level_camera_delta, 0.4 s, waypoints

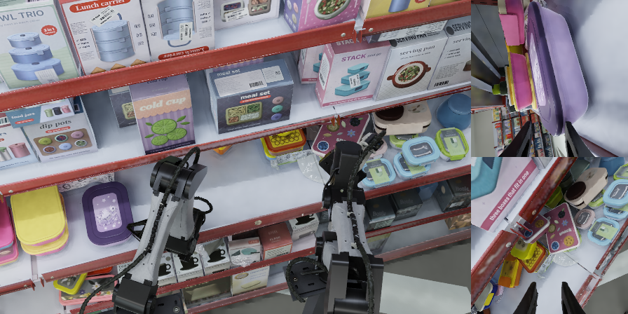R 267 1243 767, 17 54 82, 72 50 -48, 26. L -283 1499 676, -86 33 39, 30 94 -14, 35. Camera 1562, 0 85 52, 100 0 0

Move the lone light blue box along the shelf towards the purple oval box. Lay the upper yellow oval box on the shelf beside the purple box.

R535596512513554535499 L478448463496500495501
